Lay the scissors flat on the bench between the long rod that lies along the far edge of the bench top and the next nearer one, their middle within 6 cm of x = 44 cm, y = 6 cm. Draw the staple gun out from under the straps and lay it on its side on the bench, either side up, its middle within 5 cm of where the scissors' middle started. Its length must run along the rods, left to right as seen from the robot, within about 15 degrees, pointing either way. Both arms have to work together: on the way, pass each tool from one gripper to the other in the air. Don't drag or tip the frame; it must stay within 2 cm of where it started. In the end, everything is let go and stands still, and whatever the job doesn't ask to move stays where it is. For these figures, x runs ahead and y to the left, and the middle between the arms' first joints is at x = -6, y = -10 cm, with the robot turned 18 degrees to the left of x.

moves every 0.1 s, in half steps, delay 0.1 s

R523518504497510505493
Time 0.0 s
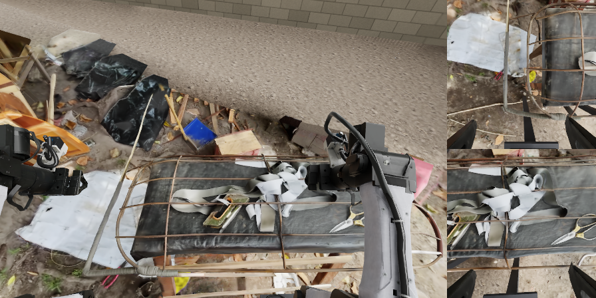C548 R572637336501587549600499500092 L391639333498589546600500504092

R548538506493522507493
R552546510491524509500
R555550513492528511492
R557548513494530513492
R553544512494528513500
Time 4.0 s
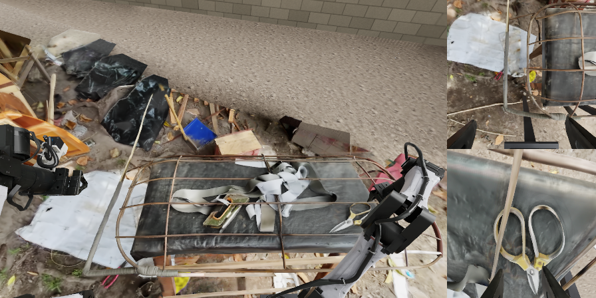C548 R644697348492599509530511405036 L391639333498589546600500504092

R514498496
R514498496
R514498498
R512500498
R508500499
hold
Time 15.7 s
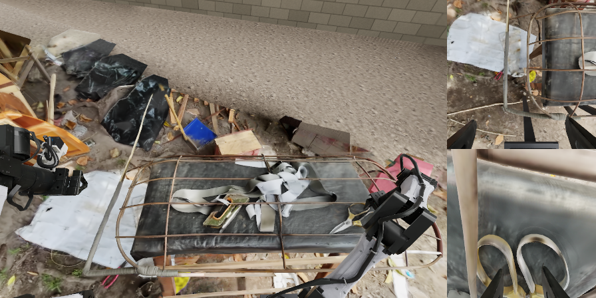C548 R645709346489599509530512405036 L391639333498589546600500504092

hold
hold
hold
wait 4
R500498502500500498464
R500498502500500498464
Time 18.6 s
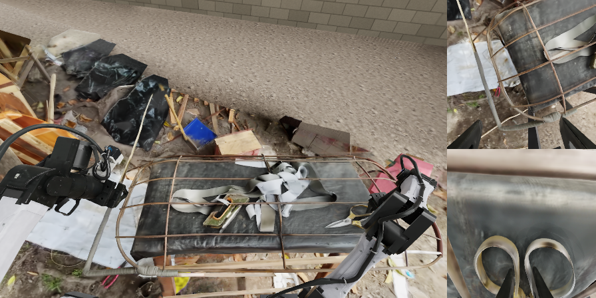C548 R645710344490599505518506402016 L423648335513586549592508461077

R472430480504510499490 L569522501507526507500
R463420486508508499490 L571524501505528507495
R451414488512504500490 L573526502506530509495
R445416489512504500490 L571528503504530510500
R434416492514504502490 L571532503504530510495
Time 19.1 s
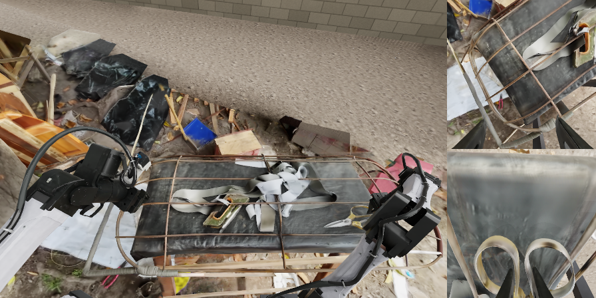C548 R641702340490599504515506401016 L438651335520584550583512445071

R420418495515502504490 L576530504506532509495
R413422500517500505490 L574530504504530512500
R406430505517500505490 L573530502504532512495
R400438506517500507490 L574528504506532511495
R395444505515500508490 L576524506508532509500
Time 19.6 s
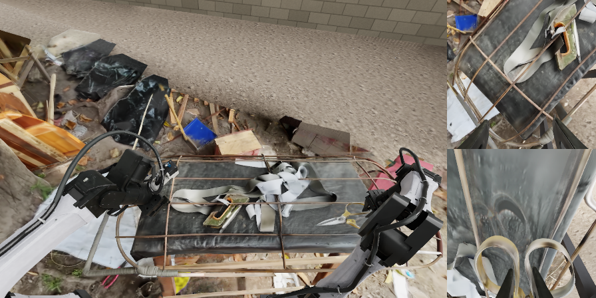C548 R629692338489599508515509402016 L454656336527584547568518429063

R394452507515500508490 L574524504508532509495
R394458511515502508490 L574520504508532509495
R392464511515502508490 L574516506507532507500
R418470509513502506490 L554504508507524505500
R418474507513502506490 L552496510509522503500
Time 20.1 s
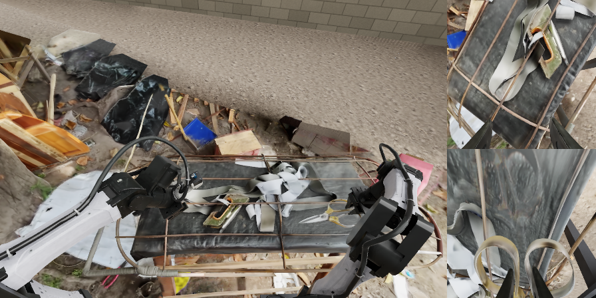C548 R611687338486598511518513402016 L468663336531585542551522417058

R412476508513502506490 L558492509510524500500
R394478509513502508490 L568496509510526500500
R416476509513502508490 L552496506508520501500
R418478507513504508490 L548496506506520501500
R412480504513504508490 L552492506508520499500
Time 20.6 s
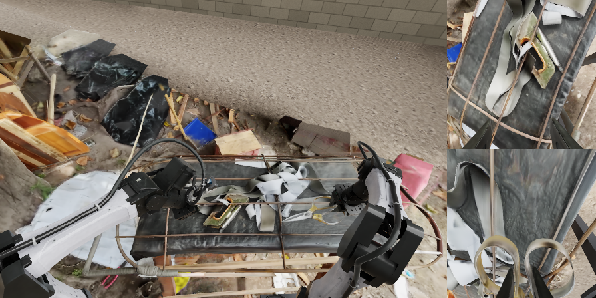C548 R597685340486598514519516403016 L477666337533585540539526412058

R395480505512502510490 L562496506508524499500
R417480503512502510490 L549496502506520499500
R419482503512504510490 L543494503504518499500
R411484502512504510490 L543490503506516497500
R395484501512502510490 L547492503506518497500
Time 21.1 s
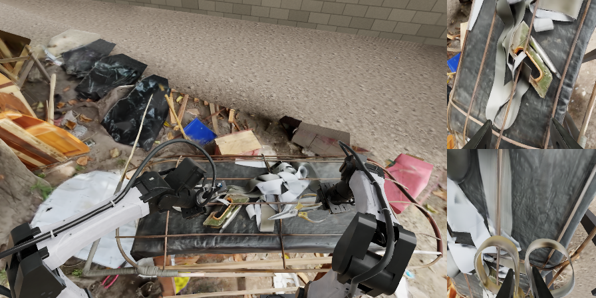C548 R583684341484597516521519404016 L484668338535585538529529409058

R419482499510502511490 L539494502504514497500
R421484499510504511490 L529492501503510495500
R415486500508504511490 L521486503503506495500
R396486498508502513490 L518486501503506493500
R422484494508504511490 L518486501501506494500
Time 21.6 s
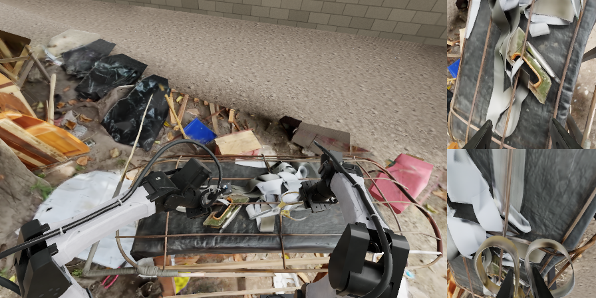C548 R568683343482597519523522405016 L488668338536585538524530408058

R424486494508506511490 L516486501501506496500
R416486495508506511490 L514488500
R402486496508504511490 L508496499
R428486491508506509490 L504502497
R432486493508508509490
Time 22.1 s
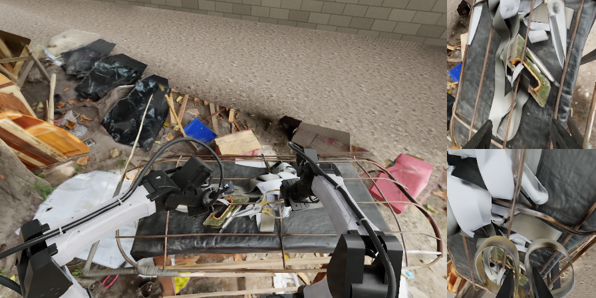C548 R552682344479596521524526406016 L490667338539584537523531408058

R426488494508508509490
R412486496508506509490
R408486493506506511490
R414486496506508511490
R431486497506510509490
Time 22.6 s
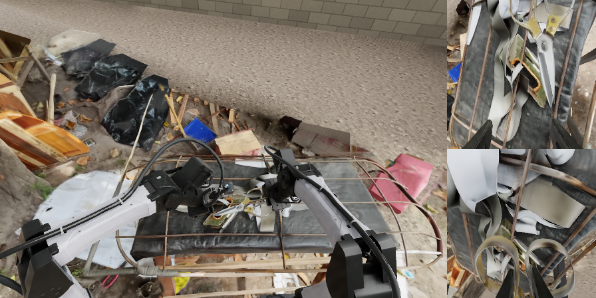C548 R536681345477594524524529407016 L490667338539584537522530407058

R441488499505510507490
R448488504505508507490
R453488508505506507490
R457486507505506507490
R467480509508506509490
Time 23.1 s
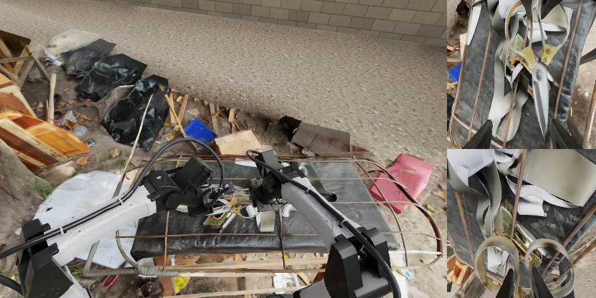C548 R526682344477594524522529407016 L490667338539584537522530407058

R470476513509506509490
R472476513509504509490
R470476513509504509490
R467478511508504509490
R467478511508504509490
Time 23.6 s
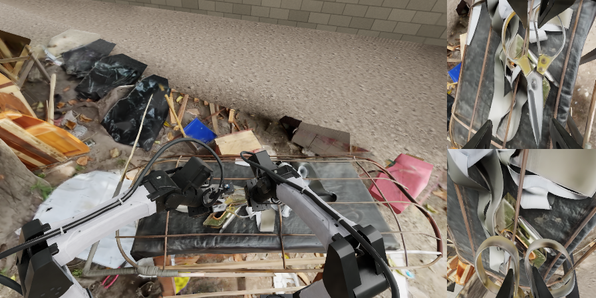C548 R522682345477594525520530407016 L490667338539584537522530407058

R469478511508504509490
R475478510507504507490
R482476511509502507490
R484476511509502507490
R485478508507500507490
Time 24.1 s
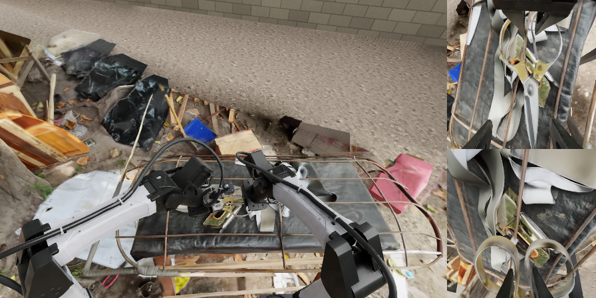C548 R520682346477594526518530406016 L490667338539584537522530407058

R485478508508500509490
R485478508508500509490
R486480504507500507490
R490484502505500505490
R492486499
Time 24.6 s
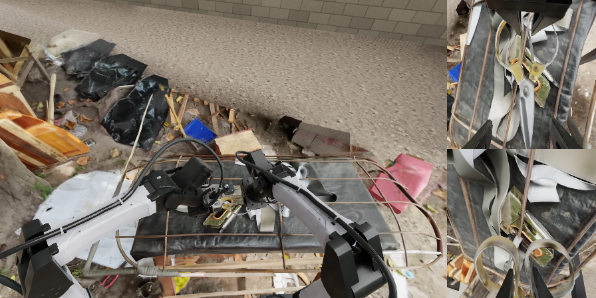C548 R519681347476593528518532407016 L490667338539584537522530407058

R496486501
R498486500
R498488498
R498492498
hold
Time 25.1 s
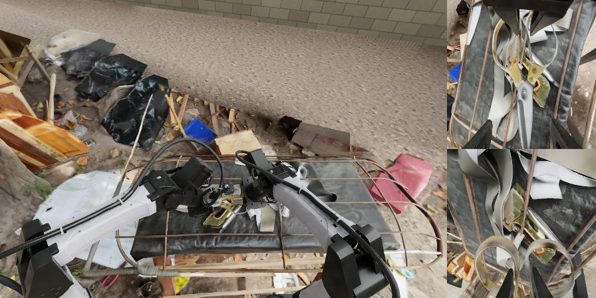C548 R518680347475592529517534408016 L490667338539584537522530407058

hold
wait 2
L507520507497500494500
L512536510496500490500
L507542505493500493500
L499562496488500500494
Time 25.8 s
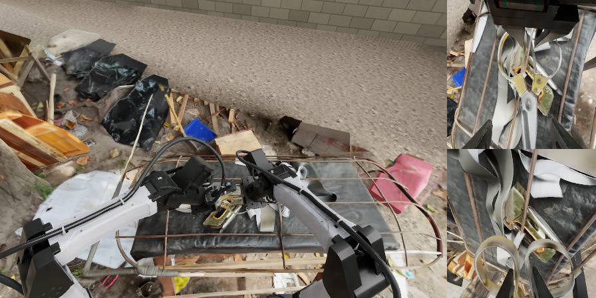C548 R518679347474592529517534408016 L493667340544581539523532408058

L500558500489500498494
L498556502489498498500
L492550499488498500500
L492544501490498502494
L492540503492498501494
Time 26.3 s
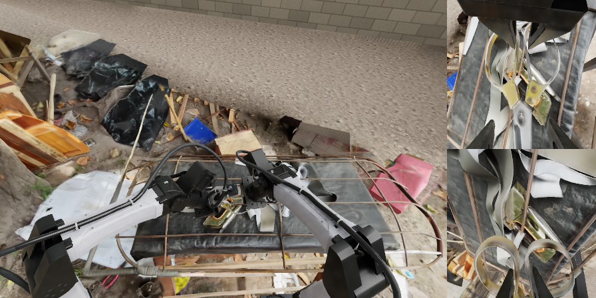C548 R518679347474592529517534408016 L496673340546581537523529407051

L492542503492498501500
L490544504492498503500
L490544504492498503500
L488538502492496503500
L486534500492496503500
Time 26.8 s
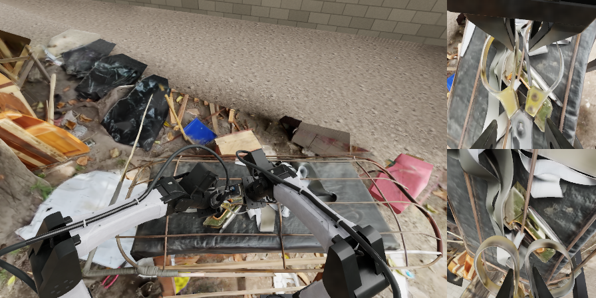C548 R518679347474592529517534408016 L497676341546581536523529407047

L486528500492496503500
L486528500492498503500
L486526500492498503500
L486524500494498501500
L486520498494498501500
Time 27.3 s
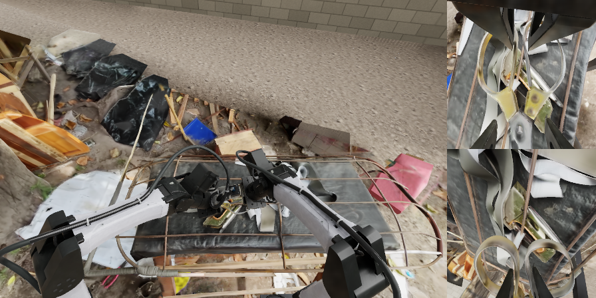C548 R518679347474592529517534408016 L497677342546582536523528407047

L489512498
L496502499
hold
hold
hold
